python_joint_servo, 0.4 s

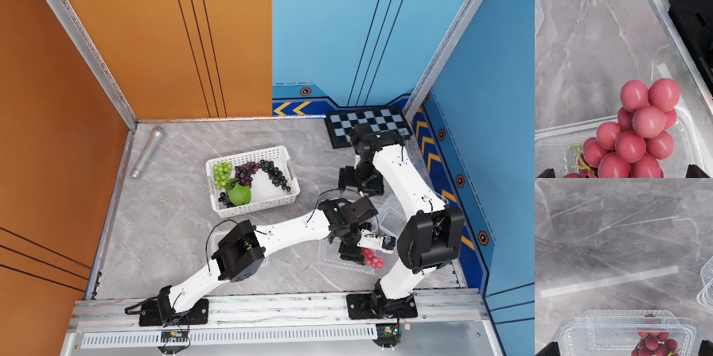R joints 10 99 89 -80 0 22, 308 -250 159, -1 0 -100, -21 -98 1, 82. L joints -69 140 125 -46 24 38, 147 -267 85, -23 -55 -80, -92 39 -1, 76. Camera -107 22 976, 50 0 -86, -3 -100 -1
right.servo_j([0.169, 1.720, 1.562, -1.398, -0.007, 0.385])
right.gripper.move(0.082)
left.servo_j([-1.209, 2.449, 2.184, -0.804, 0.422, 0.662])
left.gripper.move(0.076)

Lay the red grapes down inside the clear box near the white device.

left.servo_j([-1.216, 2.500, 2.196, -0.770, 0.422, 0.629])
